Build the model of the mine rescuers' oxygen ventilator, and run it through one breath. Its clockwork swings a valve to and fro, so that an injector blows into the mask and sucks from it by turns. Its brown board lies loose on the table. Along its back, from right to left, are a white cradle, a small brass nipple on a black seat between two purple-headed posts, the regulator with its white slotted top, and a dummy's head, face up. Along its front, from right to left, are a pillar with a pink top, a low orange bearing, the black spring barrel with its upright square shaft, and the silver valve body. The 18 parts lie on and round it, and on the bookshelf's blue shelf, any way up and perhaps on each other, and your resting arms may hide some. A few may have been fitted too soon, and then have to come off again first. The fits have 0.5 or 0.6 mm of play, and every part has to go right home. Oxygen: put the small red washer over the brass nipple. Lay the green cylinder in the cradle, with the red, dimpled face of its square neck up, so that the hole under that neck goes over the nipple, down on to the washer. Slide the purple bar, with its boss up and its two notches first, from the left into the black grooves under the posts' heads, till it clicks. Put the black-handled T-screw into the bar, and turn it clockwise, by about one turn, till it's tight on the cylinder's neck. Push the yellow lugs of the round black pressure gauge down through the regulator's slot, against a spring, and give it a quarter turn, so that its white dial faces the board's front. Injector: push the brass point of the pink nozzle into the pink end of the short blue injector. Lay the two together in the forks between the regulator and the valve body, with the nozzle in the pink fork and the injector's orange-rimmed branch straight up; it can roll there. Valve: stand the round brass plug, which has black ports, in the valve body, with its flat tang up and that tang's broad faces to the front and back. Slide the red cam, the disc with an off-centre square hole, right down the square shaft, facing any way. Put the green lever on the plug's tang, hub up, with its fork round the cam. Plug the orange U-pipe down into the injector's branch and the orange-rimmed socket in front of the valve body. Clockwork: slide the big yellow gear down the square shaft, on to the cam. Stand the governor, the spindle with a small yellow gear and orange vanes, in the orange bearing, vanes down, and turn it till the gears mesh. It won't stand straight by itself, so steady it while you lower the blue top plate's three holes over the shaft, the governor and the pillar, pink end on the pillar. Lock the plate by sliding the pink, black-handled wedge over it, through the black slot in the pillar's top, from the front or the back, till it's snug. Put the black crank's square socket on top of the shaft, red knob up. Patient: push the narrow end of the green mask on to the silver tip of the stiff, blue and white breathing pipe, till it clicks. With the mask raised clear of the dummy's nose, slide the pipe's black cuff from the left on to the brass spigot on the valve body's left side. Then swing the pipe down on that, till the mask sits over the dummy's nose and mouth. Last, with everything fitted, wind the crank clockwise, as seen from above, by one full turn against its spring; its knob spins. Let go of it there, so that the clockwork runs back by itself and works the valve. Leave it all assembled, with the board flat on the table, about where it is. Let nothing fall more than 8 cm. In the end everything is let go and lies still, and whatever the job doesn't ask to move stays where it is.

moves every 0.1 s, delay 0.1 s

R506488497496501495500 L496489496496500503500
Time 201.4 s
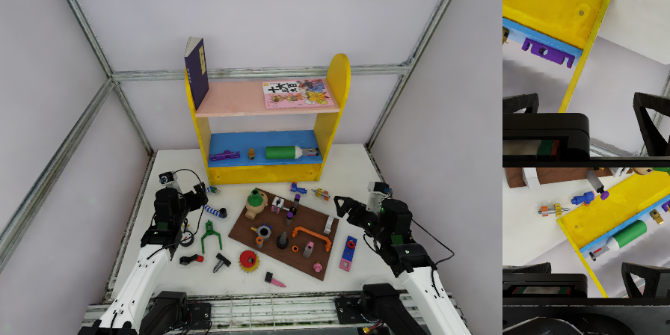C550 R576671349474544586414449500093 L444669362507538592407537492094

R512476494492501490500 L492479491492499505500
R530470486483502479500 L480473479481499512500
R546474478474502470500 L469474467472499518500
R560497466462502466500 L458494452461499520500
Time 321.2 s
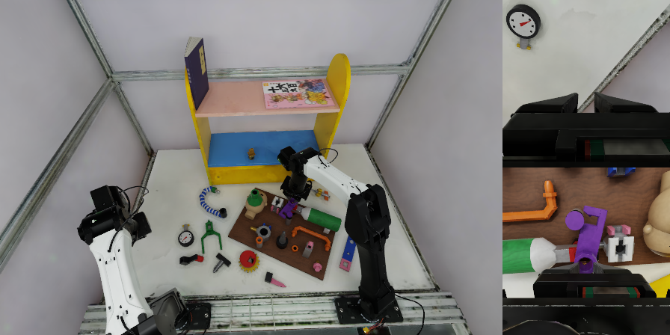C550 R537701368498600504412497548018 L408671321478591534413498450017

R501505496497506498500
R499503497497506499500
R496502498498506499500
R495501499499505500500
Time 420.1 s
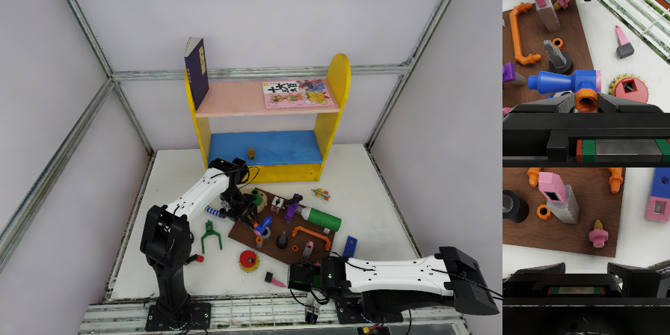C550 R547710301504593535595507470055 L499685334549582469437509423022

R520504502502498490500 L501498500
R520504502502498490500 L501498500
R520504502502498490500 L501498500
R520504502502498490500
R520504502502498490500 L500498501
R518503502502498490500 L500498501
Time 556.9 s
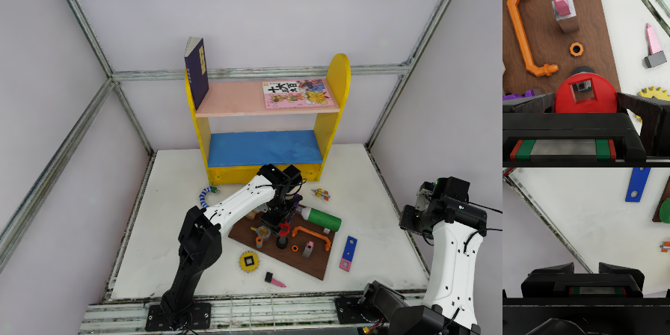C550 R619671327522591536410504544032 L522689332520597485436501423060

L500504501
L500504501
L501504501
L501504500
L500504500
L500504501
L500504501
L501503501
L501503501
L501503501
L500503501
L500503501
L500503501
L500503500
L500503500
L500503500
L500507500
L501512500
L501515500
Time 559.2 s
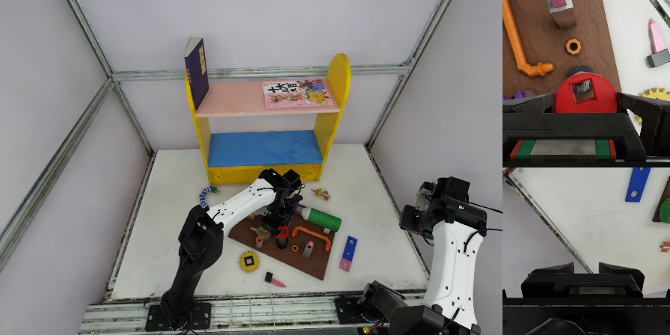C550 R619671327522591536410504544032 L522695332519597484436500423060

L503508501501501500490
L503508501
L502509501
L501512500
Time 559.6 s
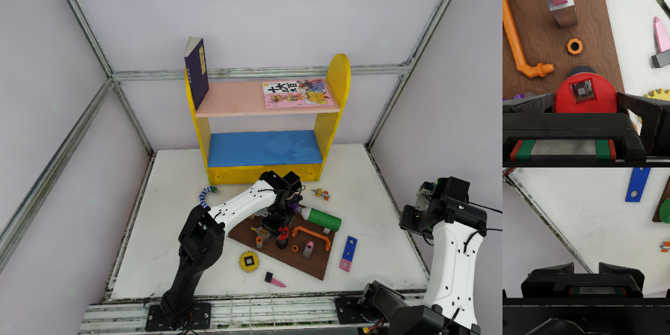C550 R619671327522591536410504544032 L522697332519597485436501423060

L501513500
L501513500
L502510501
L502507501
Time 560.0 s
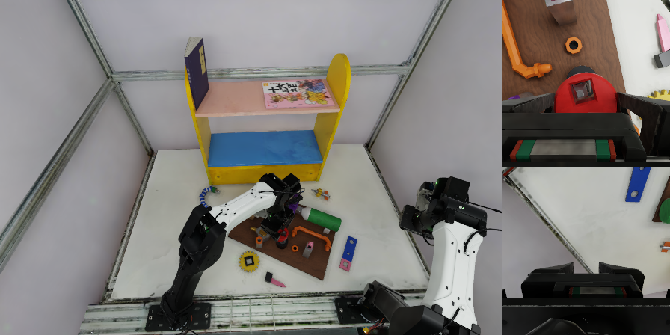C550 R619671327522591536410504544032 L522699332519597485436500423060

L502505500
L501505500
L500505499
L500505499
L500505499
L500505499
L500505499
L500504500
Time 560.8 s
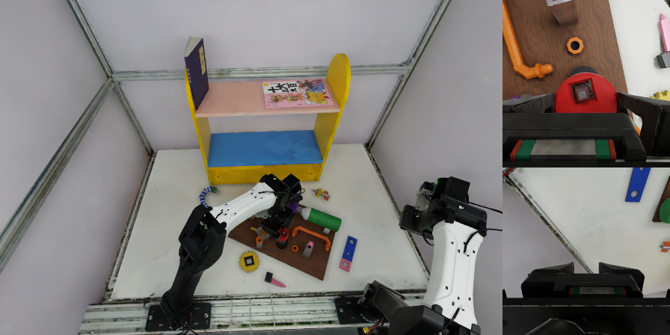C550 R619671327522591536410504544032 L523700332519597485436501423060

L500503500
L500503500
L500503500
L500503500
L500503500
L500503500
L500503500
L500503500
L500503500
L500503500
L500503500
L500502500
hold
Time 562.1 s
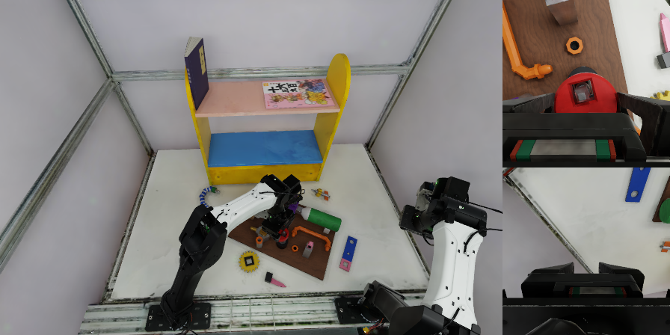C550 R619671327522591536410504544032 L523701332519597485436501423060

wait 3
L500501500501501500490
L500502500502502500490
L500504500
L499505500
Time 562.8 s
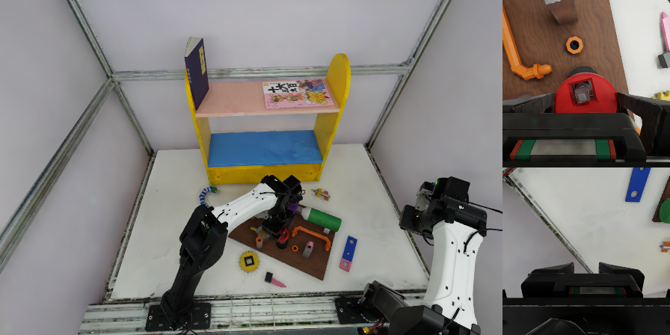C550 R619671327522591536410504544032 L523702332518597485436501424060

L500506501
L500508501
L500509500
L500510500
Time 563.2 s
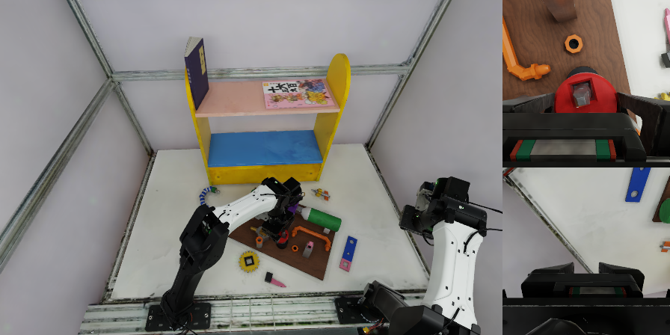C550 R619671327522591536410504544032 L523704332518597486435501424060

L500511500
L500511500
L500511500
L500511500
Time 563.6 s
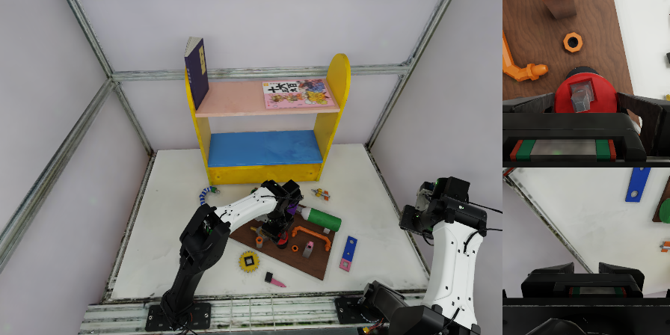C550 R619671327522591536410504544032 L523707332518597486435502424060

L500510500
L500510500
L500510500
L500509499
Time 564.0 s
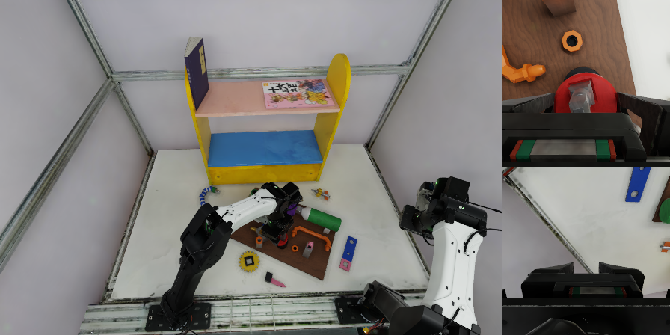C550 R619671327522591536410504544032 L523710332518597486435502424060

L500506500
L500503500
L500502499
L500502499
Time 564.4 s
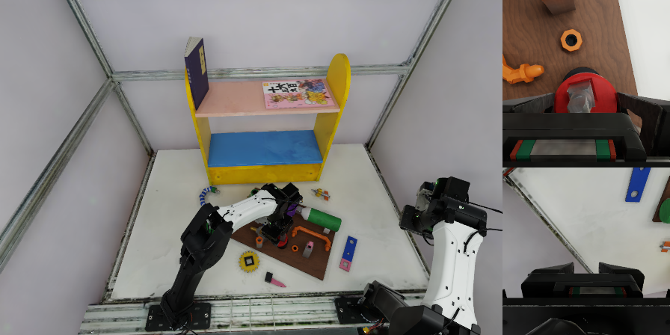C550 R619671327522591536410504544032 L523711332519597486435502424060

L500502499
L500502499
L500502499
L500502500
L500502500
L500502499
L500502499
L500502500
L500502500
L500502499
L500502499
L500502499
L500502499
L500502500
L500501499
L500500498
L500500498499500500514
L500500498499500500511
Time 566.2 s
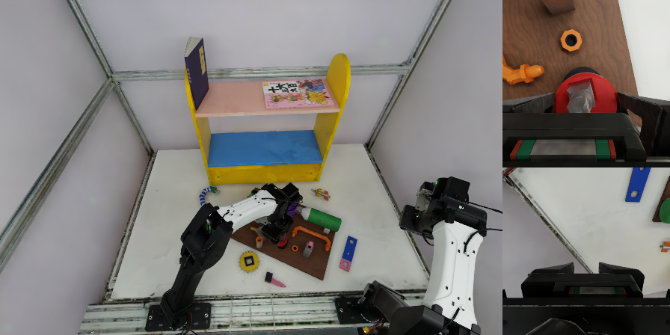C550 R619671327522591536410504544032 L523711332519597486435502424062

L500499498499500500508
L500498500
L500498500
L500498500
L500498500
L500498500
L498492501
L497486502
L495473504
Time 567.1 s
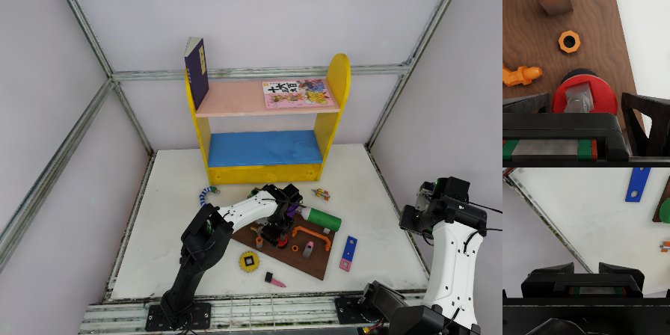C550 R619671327522591536410504544032 L523711332518597486434501424070

L494459505
L488451504501500502478
L479449501501499505478
L455451490504501516488
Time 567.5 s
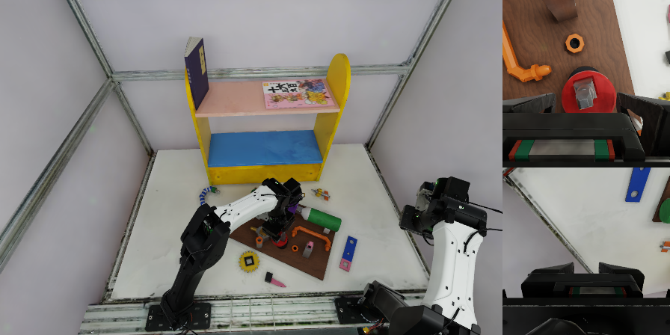C550 R619671327522591536410504544032 L522702333517598486434501425049

L435451481508504525500
L417456477511506530500
L407462477512507533500
L401474483509506532500
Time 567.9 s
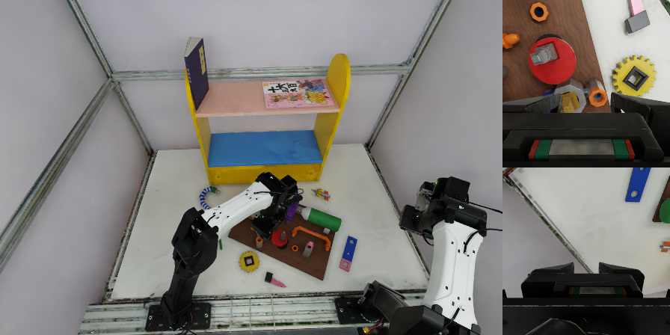C550 R619671327522591536410504544032 L504693328493600493432490427049

L401481493507504530500
L406484508501508521500
L408483521496512514500
L417483536488519502500
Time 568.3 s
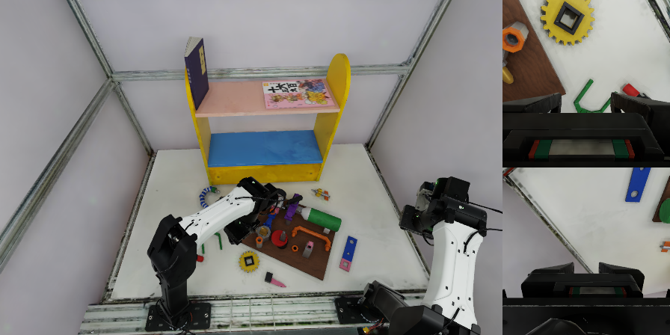C550 R619671327522591536410504544032 L477691328471595494433475430049

L426486543483525492500
L443494549480532481500
L460502553480537472500
L480526543483538467500
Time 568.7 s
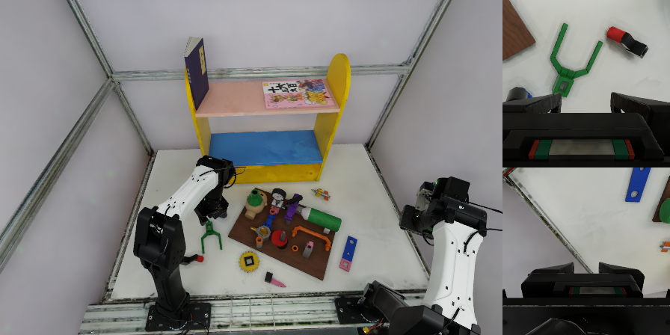C550 R619671327522591536410504544032 L454690345481597483419475447049

L492543531487536465500
L503549511493527473500
L509549503498519481500
L511536499502511489500
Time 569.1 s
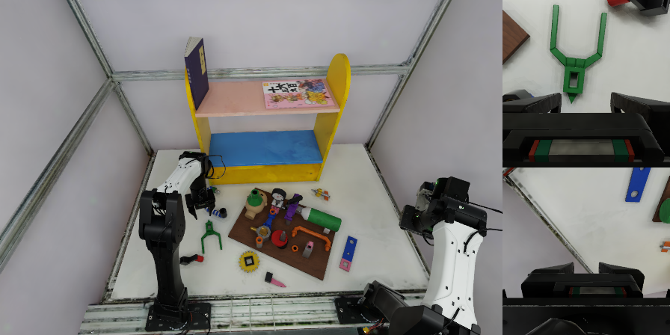C550 R619671327522591536410504544032 L450706350502595470404493472049

L509525503504506493500
L506512507505503495500
L504504507504501497500
L503499506503501498500
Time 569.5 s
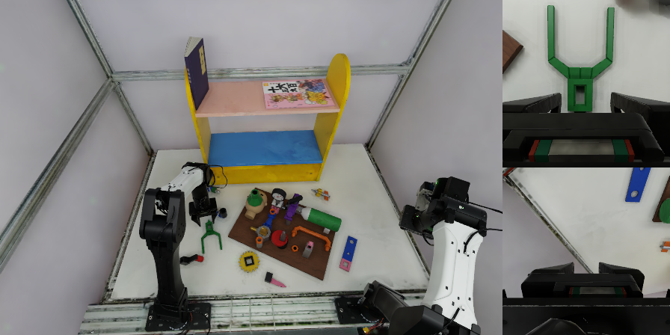C550 R619671327522591536410504544032 L451713350505596472403498477049

L502497503
L501497501
L501496500
L501496500
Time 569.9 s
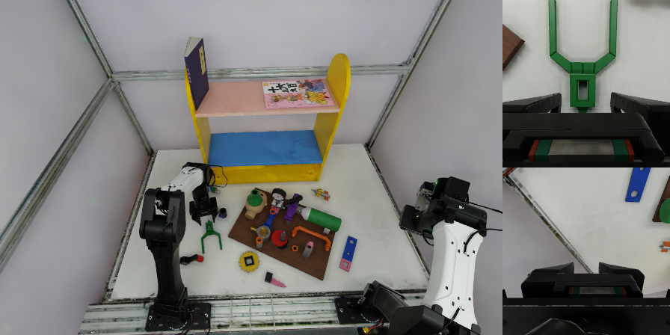C550 R619671327522591536410504544032 L452713351505596473402499478049

L501496500
L501496500
L501496500
L501496500
L501496500
L501496500
L501496500
L500497500
L500496500
L500497500
L500497500
L500497500
L500497500
L500497500
L500497500
L500497500
L500497500
L500497500
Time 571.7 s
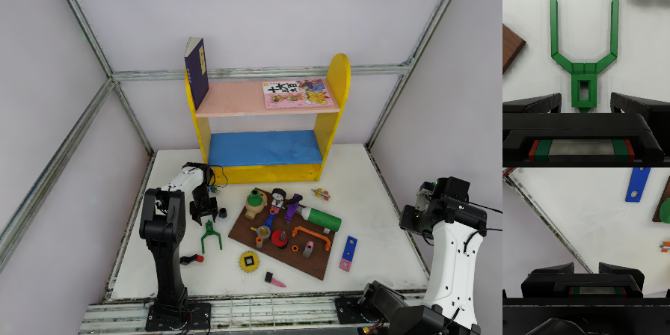C550 R619671327522591536410504544032 L452713351506596473402500478049

L500497501
L500497501
L500497502
L500498501
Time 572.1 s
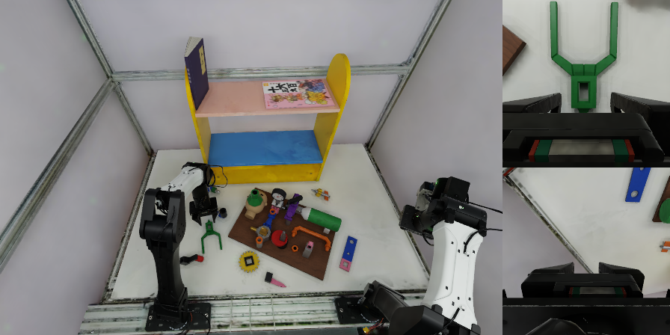C550 R619671327522591536410504544032 L452713350506596473402500478049

L500498502
L500498502
L500498502
L500498501
L500498501
L500498501
L500501501
L501504501502500499500
L501507501
L501510501503499499500
L501512500503500499500
L501510501503500500500
L501509502503500500500
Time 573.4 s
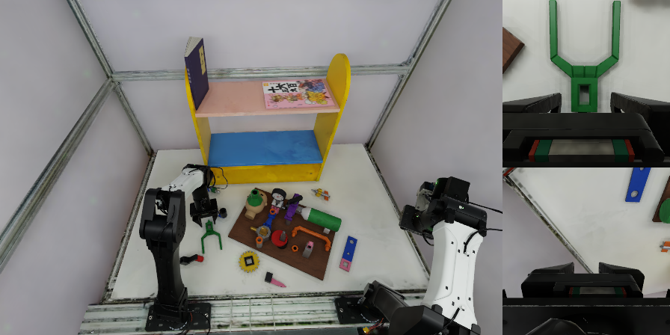C550 R619671327522591536410504544032 L452716350506596473403500478049

L502509502503500500500
L501511500
L501512499
L501511499
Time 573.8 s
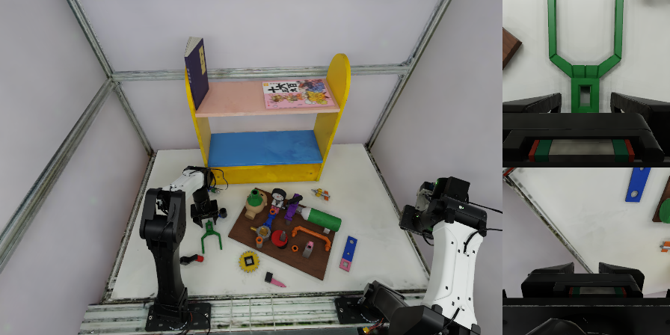C550 R619671327522591536410504544032 L452718350506596474402501478049

L501508500
L501506500
L501505500
L501505500
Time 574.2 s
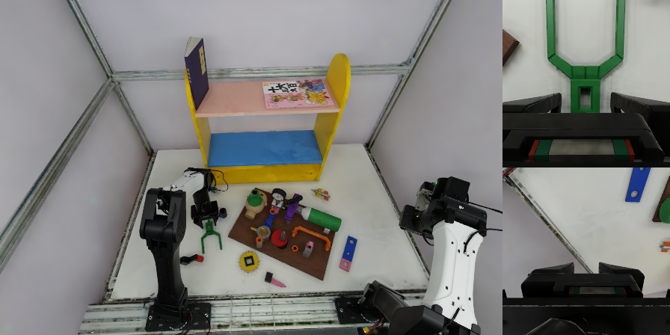C550 R619671327522591536410504544032 L452719350507597475402501478049

L501504499
L501504499
L500504499
L500504499
L500504499
L500504499
L500504499
L500504499
L500504499
L500503500
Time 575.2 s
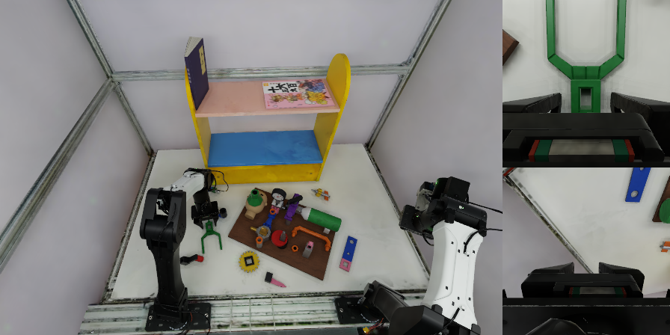C550 R619671327522591536410504544032 L452720349506596475402501478049

hold
hold
hold
hold
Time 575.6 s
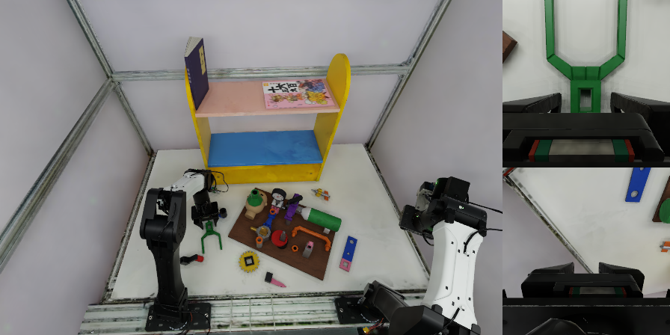C550 R619671327522591536410504544032 L452720350507597475402501478049

hold
L501501499
L501502498
L501502498500499500468
L501501500500499500468
L500499501501499500482
